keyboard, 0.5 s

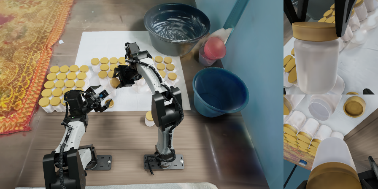R -113 682 527, -66 75 4, 35 35 -87, 56. L -175 726 485, 53 29 80, 60 53 -59, 87. Camera 891, 2 83 55, 100 -3 0

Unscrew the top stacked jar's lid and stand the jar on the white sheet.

R> x41 L> d19 f12 w22 k2 e2
